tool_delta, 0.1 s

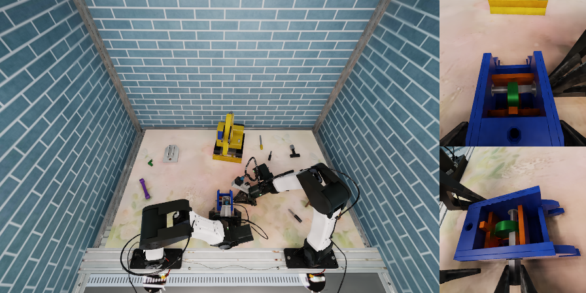R 85 841 368, -83 54 -17, 1 32 95, 12. L 29 837 318, 0 55 83, 100 3 -1, 91. Camera 874, 1 77 64, 100 -1 0

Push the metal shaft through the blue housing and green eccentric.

R493502502499498499488 L522493484502505501501
